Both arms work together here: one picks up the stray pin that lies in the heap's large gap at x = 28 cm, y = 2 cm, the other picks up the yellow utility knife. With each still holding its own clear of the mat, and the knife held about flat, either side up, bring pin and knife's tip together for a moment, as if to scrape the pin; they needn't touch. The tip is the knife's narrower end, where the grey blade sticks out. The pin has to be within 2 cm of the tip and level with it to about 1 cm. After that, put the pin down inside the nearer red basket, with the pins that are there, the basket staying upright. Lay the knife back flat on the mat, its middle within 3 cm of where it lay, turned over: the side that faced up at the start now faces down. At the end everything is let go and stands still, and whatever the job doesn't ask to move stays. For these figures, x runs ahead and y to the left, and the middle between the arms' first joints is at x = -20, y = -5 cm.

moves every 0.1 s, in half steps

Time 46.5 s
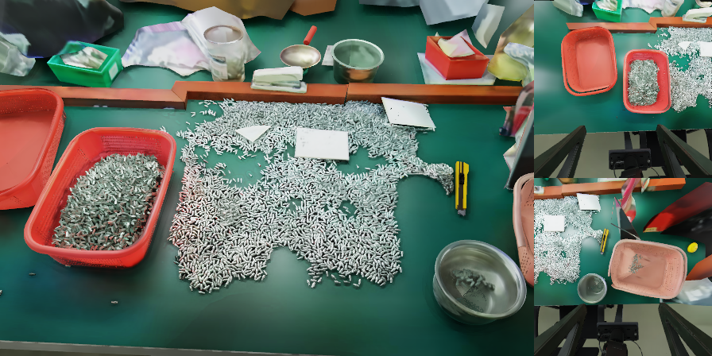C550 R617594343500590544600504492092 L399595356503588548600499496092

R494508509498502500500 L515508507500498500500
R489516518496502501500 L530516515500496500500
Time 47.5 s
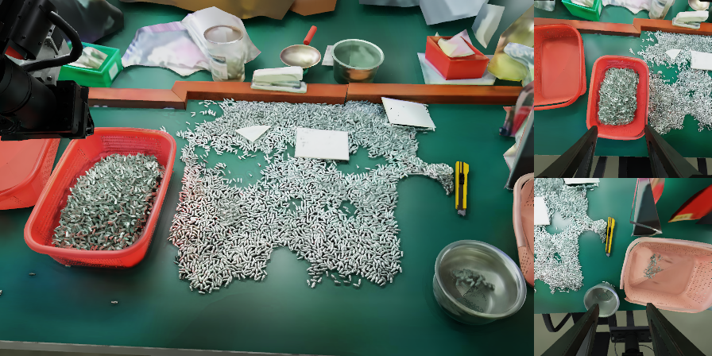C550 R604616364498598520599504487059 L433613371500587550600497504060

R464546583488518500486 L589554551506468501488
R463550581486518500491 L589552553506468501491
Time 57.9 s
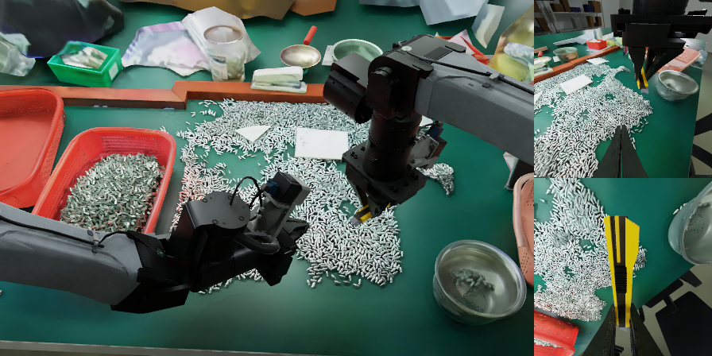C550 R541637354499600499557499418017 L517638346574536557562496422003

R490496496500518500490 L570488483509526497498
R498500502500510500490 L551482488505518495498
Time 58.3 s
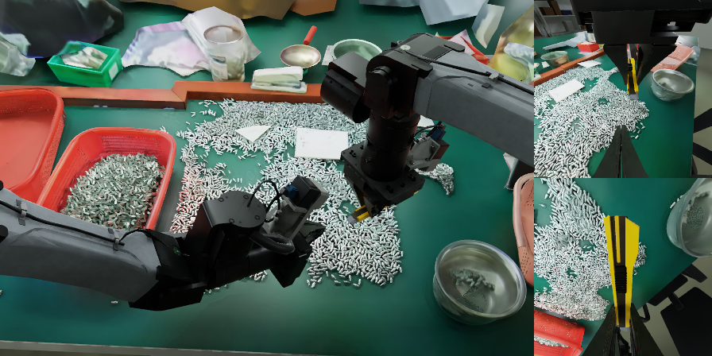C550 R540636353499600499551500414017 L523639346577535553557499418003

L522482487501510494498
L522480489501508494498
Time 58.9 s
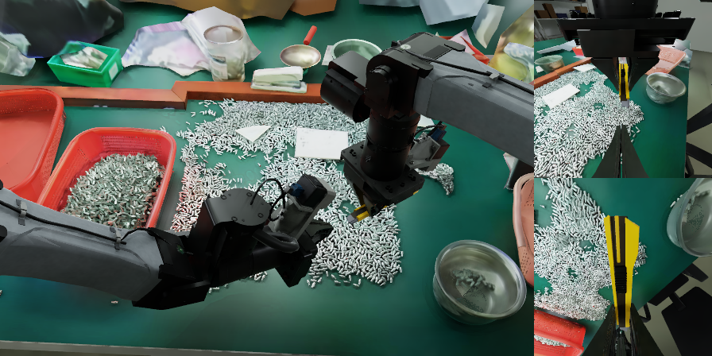C550 R540636353499600499550500413017 L526637344580533550553499415003

R500504500
R500504500
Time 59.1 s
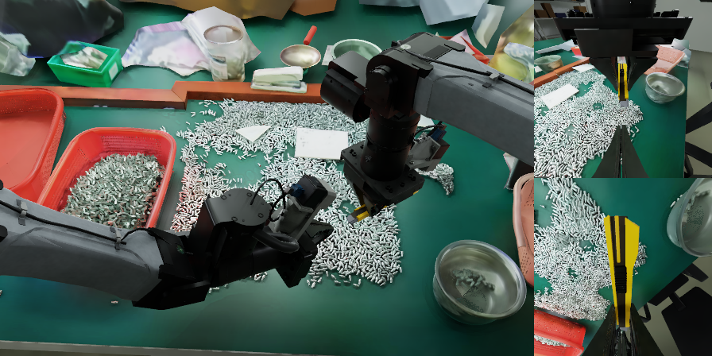C550 R540636353499600499550500413017 L526637344580533549553498415003

R500504500
R500504500
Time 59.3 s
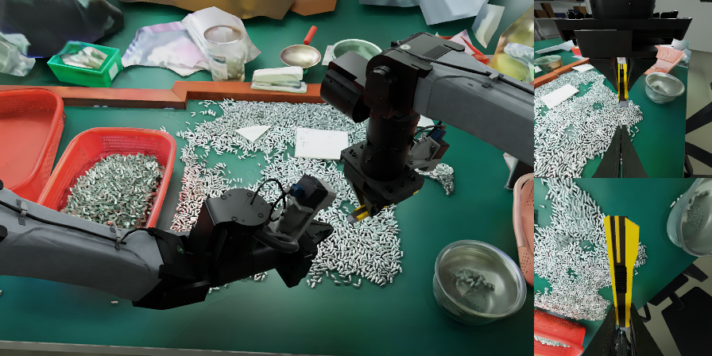C550 R540636353499600499550500413017 L526637344580533549553498415003

hold
hold
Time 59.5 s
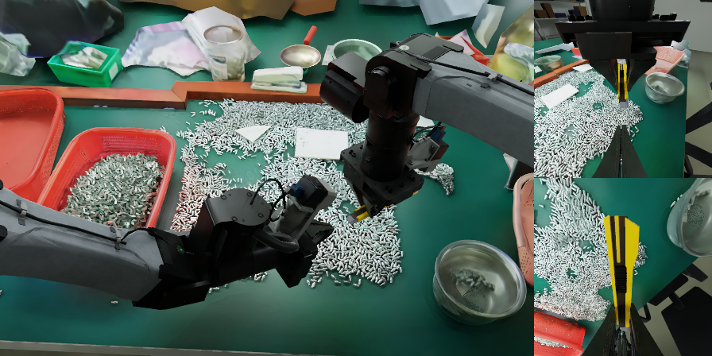C550 R540636353499600499550500413017 L526637344580533549553498415003

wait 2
L506500503
L509500506
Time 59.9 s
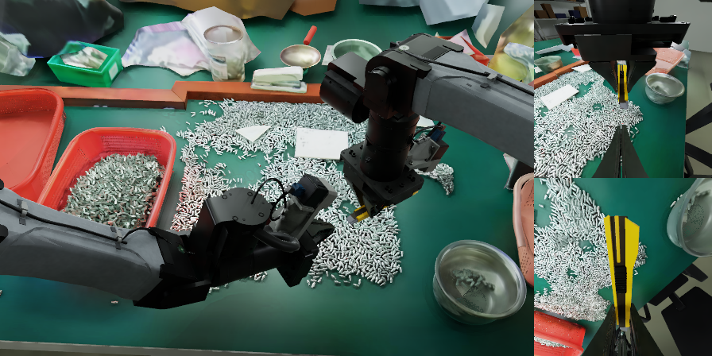C550 R540636353499600499550500413017 L526636344581533549553498415003

L513500506
L513502506
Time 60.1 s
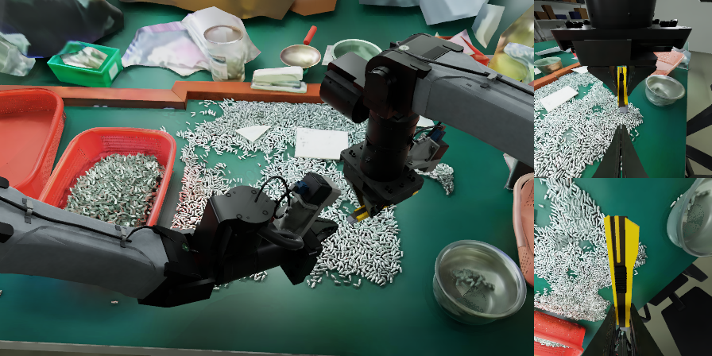C550 R540636353499600499550500413017 L528636345581532549553498415003

L514504504
L512506504
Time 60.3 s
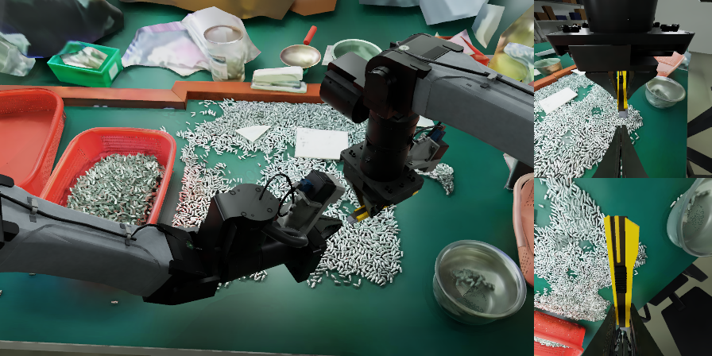C550 R540636353499600499550500413017 L529636345581532549553498415003

L506508501
L502508500
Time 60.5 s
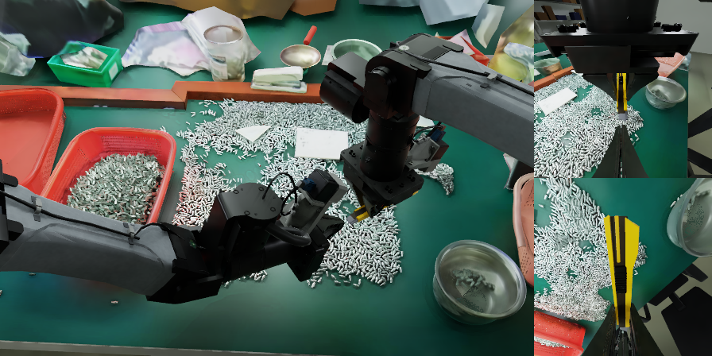C550 R540636353499600499550500413017 L530636345581532549553498415003

L500508498
L500508498
L498508498
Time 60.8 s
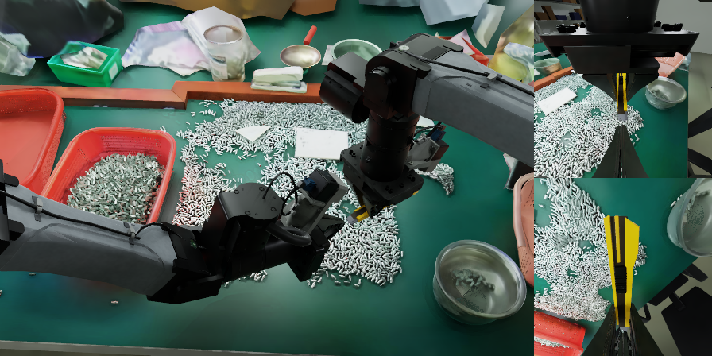C550 R540636353499600499550500413017 L530636345581532549553498415003

L498508498
L500506498
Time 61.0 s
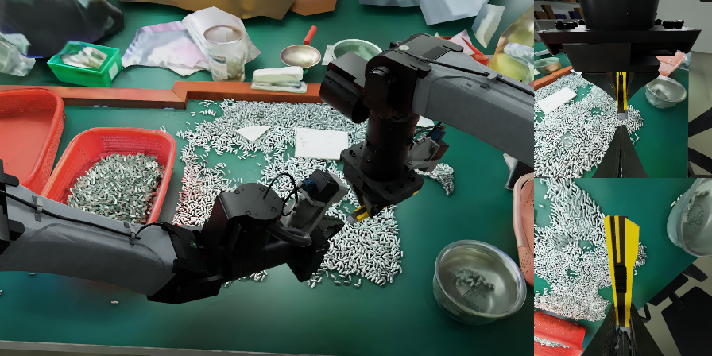C550 R540636353499600499550500413017 L530636345581533549553498415003

L500504498
hold
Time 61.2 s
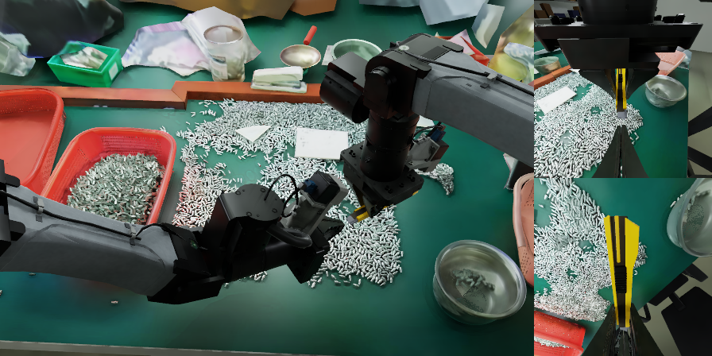C550 R540636353499600499550500413017 L530637345581533549552498415003

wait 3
L483496491
L468494483
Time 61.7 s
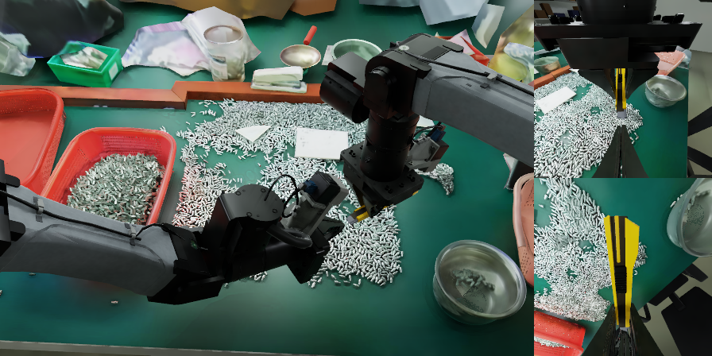C550 R540636353499600499550500413017 L529637345580534549552499415003

L428494492493492507498
L394484507486486510498
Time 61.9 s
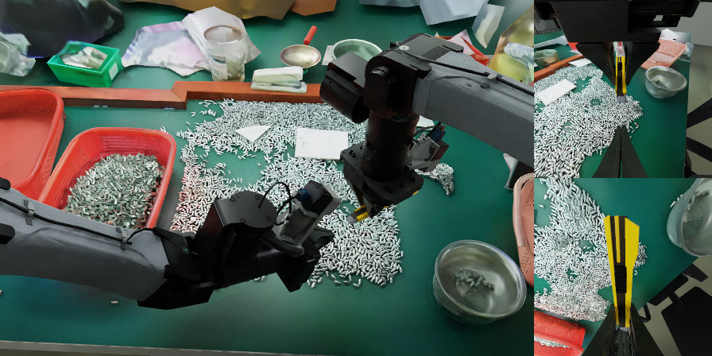C550 R540636353499600499550500413017 L524640343578540548553499415003

L375468536482478509498
L367466560478472509498
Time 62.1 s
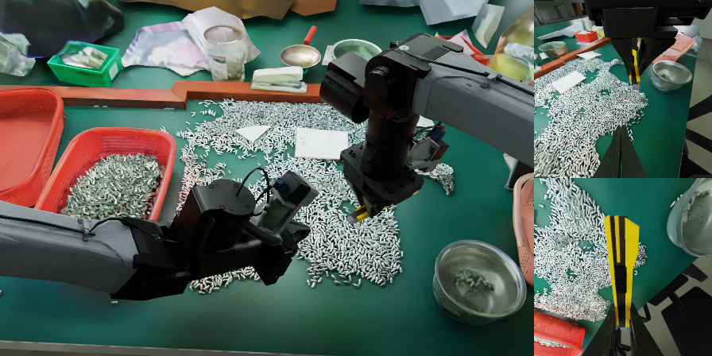C550 R540636353499600499550500413017 L514638346573546551558499418003

L364480567476470512498
L366490561473472514498
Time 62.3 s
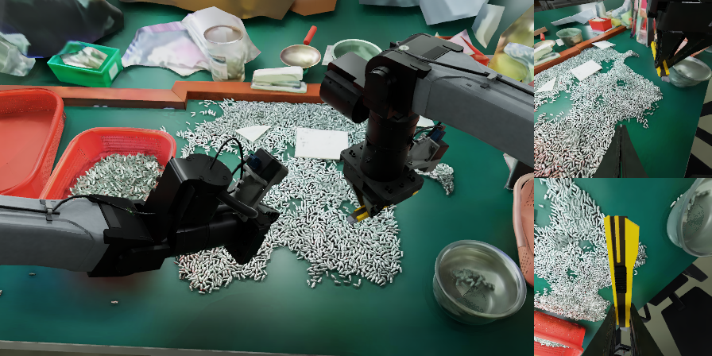C550 R540636353499600499550500413017 L503638352564555553565498424003

L371490558474472512498
L375482559474472510498
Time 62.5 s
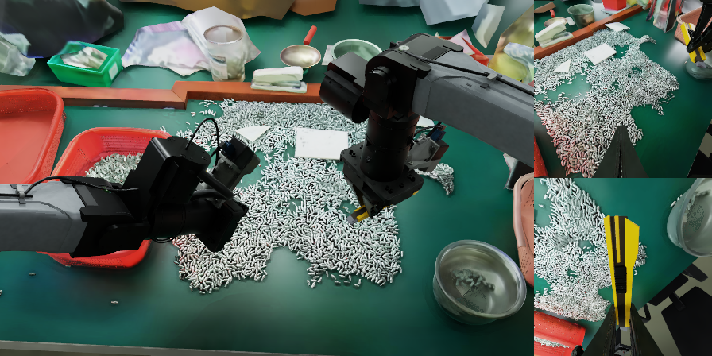C550 R540636353499600499550500413017 L491642357554566552571497430003

L383470562476472508498
L388458567481474507498
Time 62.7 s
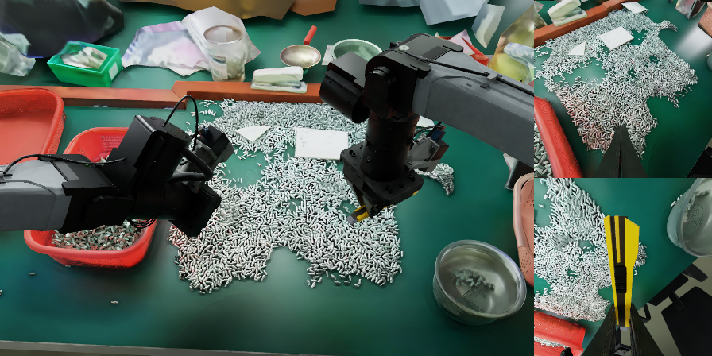C550 R540636353499600499550500413017 L480642362545574550578496437003

L388458567483474507498
L386464567482476509498
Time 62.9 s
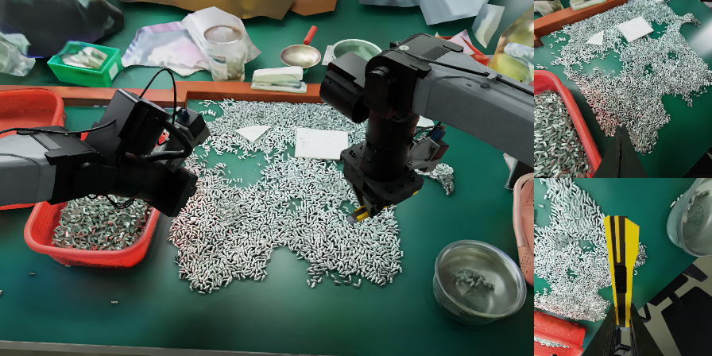C550 R540636353499600499550500413017 L470641367537580548583495445003

L386470567484478512498
L388480567482478513498
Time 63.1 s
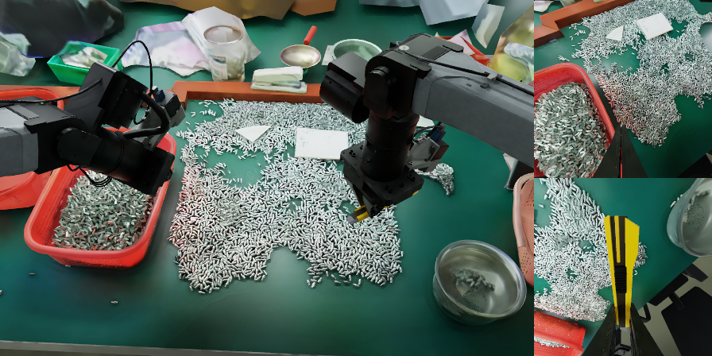C550 R540636353499600499550500413017 L460638373530584546587495452003

L388502565479480517498
L389516563479480517498
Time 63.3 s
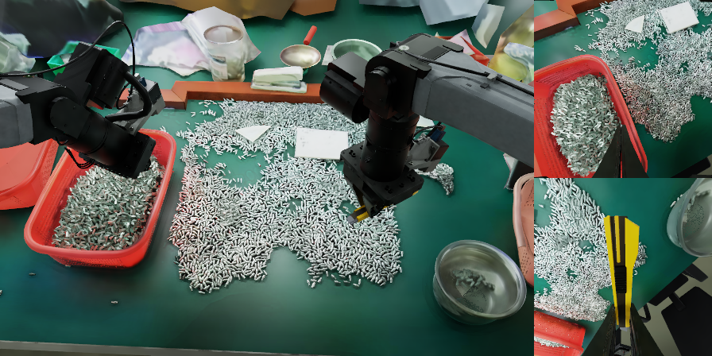C550 R540636353499600499550500413017 L450639378522589541591497458003

L407546552486486514498
L425570540490490511498
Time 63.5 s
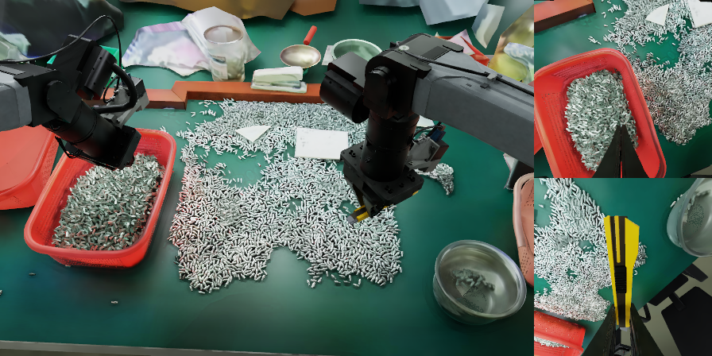C550 R540636353499600499550500413017 L443643383517591538593499463003

L450594522495496507498
L464612508495498505498
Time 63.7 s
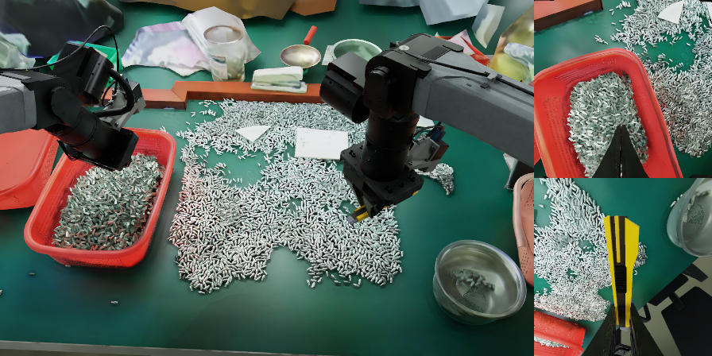C550 R540636353499600499550500413017 L440649386516591539593500464003

L471610489491500505498
L474596486491500505498
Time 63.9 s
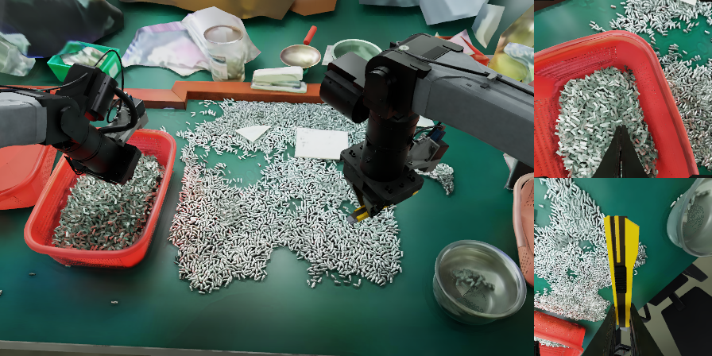C550 R540636353499600499550500413017 L439656386515591538593500463003

L478570486494498501498
L482556487
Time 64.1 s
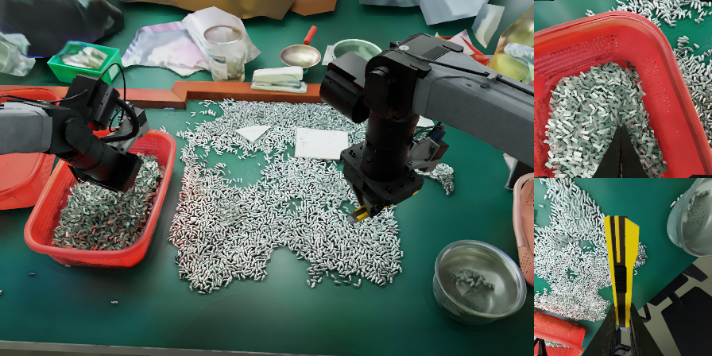C550 R540636353499600499550500413017 L439662386514591538593501463003

L484540485
L486530486
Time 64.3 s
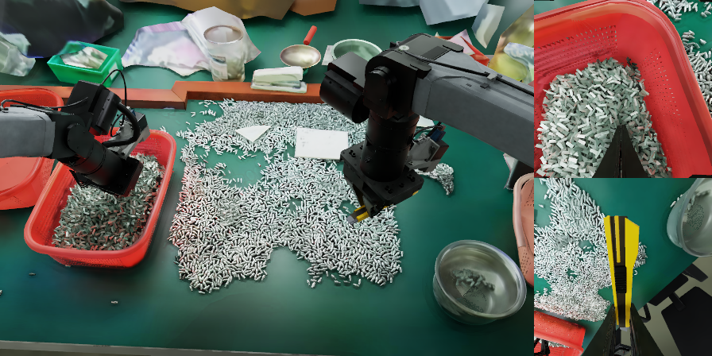C550 R540636353499600499550500413017 L438664386514592537593500463003

L486520488
L485518490
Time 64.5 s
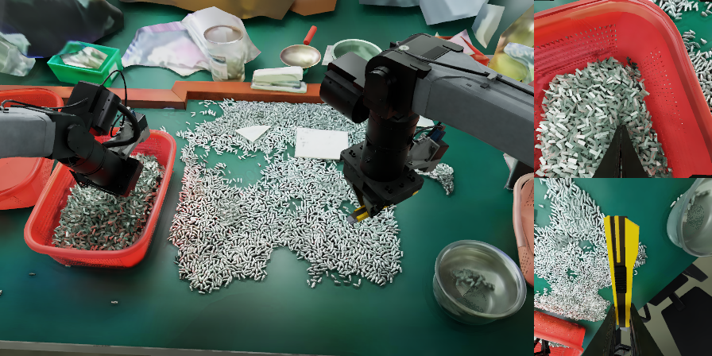C550 R540636353499600499550500413017 L438664386514592537593501463003

L485518490
L486518488
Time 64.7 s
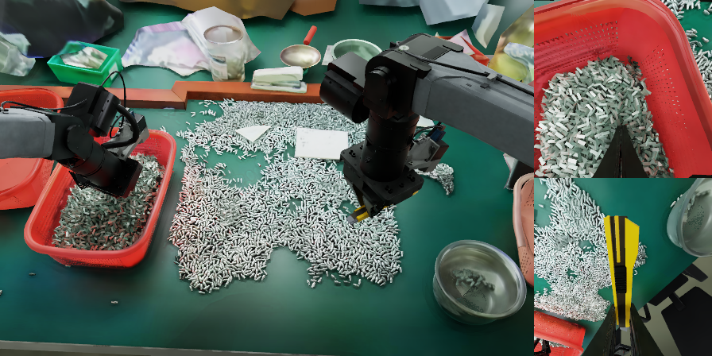C550 R540636353499600499550500413017 L438665385514592537593500464003

L489514490
L495508493
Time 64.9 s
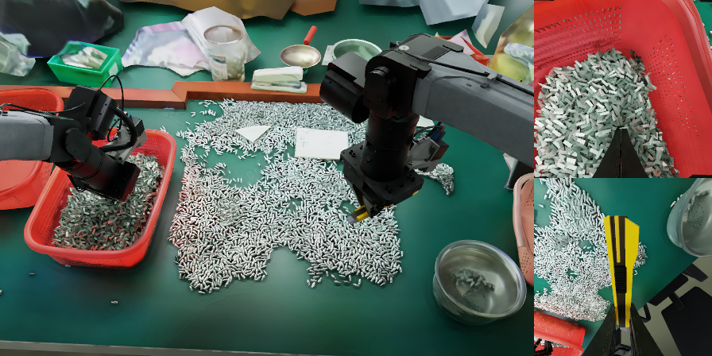C550 R540636353499600499550500413017 L437666385514592536593500464003

hold
hold
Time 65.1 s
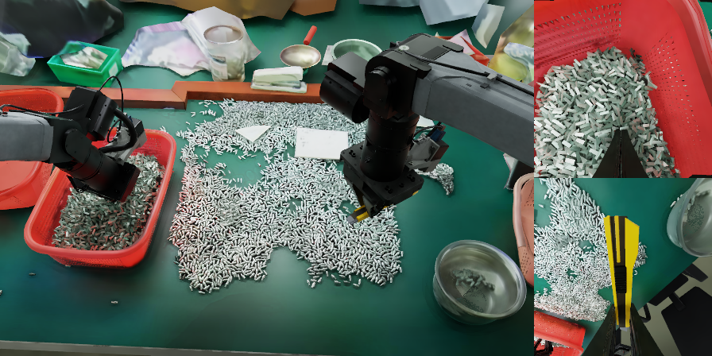C550 R540636353499600499550500413017 L437666384514592536593500464003

hold
hold
hold
